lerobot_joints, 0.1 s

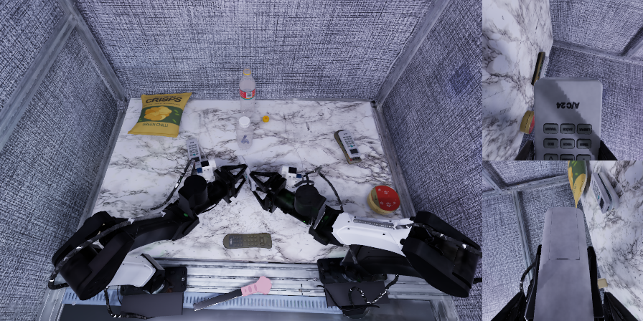R joints 51 72 18 45 0 101, 237 -20 184, 63 76 -13, -22 1 -97, 64. L joints -42 82 24 50 11 -97, 274 12 176, 59 -79 -16, 22 -3 97, 44. Camera -100 20 882, 51 0 -86, -5 -100 -3
{"right_j1.pos": 50.6, "right_j2.pos": 71.5, "right_j3.pos": 18.1, "right_j4.pos": 45.5, "right_j5.pos": -0.1, "right_j6.pos": 101.2, "right_grip.pos": 69, "left_j1.pos": -42.2, "left_j2.pos": 82.3, "left_j3.pos": 24.5, "left_j4.pos": 49.5, "left_j5.pos": 11.1, "left_j6.pos": -97.2, "left_grip.pos": 48}

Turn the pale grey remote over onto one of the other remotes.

{"right_j1.pos": 49.0, "right_j2.pos": 57.2, "right_j3.pos": 14.4, "right_j4.pos": 32.8, "right_j5.pos": -2.0, "right_j6.pos": 98.3, "right_grip.pos": 69, "left_j1.pos": -42.2, "left_j2.pos": 82.3, "left_j3.pos": 24.5, "left_j4.pos": 49.5, "left_j5.pos": 11.1, "left_j6.pos": -97.2, "left_grip.pos": 32}
